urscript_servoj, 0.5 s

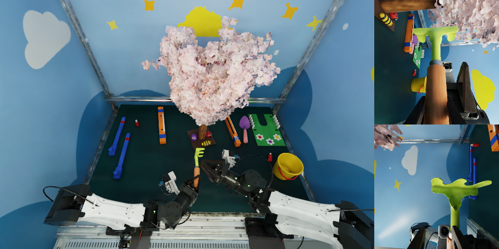R joints 60 57 18 43 -3 90, 187 -12 244, 51 85 6, 4 5 -100, 33. L joints -90 61 22 34 -57 -92, 133 15 220, 83 -56 -4, 1 -6 100, 22. Camera -126 62 870, 64 0 -77, 1 -100 1
servoj([1.0446, 0.9974, 0.3219, 0.7432, -0.0527, 1.5783]) # right
rq_move(163) # right
servoj([-1.5791, 1.0707, 0.3902, 0.5950, -0.9900, -1.6046]) # left
rq_move(193) # left

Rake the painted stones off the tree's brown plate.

servoj([1.0340, 0.8590, 0.2515, 0.6063, -0.0614, 1.5777]) # right
rq_move(161) # right
servoj([-1.5789, 1.0807, 0.3943, 0.5894, -0.9997, -1.6080]) # left
rq_move(255) # left
